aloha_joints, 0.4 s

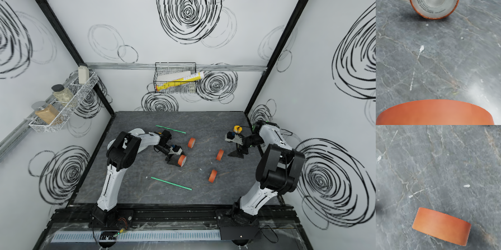R joints -21 103 79 -75 -39 -104, 321 -307 143, 11 63 -77, 98 -18 -1, 89. L joints -28 136 88 -44 68 92, 292 -27 38, -44 -82 -38, -88 47 1, 71. Camera -57 -54 802, 64 -1 -77, -1 -100 1
[-0.487, 2.382, 1.529, -0.761, 1.194, 1.598, 0.79, -0.365, 1.803, 1.387, -1.304, -0.679, -1.816, 0.99]

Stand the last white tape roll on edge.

[-0.489, 2.410, 1.536, -0.771, 1.195, 1.615, 1.00, -0.173, 1.609, 1.170, -1.105, -0.595, -1.456, 0.33]
